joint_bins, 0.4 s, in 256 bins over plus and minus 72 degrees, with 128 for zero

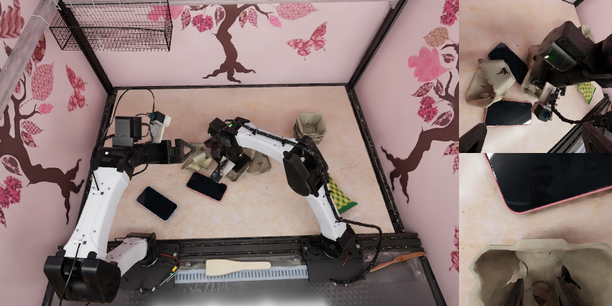R joints 46 131 108 -68 -1 -92, 301 7 37, -4 -1 -100, 68 73 -3, 29. L joints -5 64 61 -49 37 -9, 269 178 238, 42 -64 -64, -31 -77 56, 92. Camera -126 47 917, 49 -2 -87, -4 -100 0

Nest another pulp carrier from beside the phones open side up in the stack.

128 128 127 129 128 128 121 128 128 128 128 128 128 254
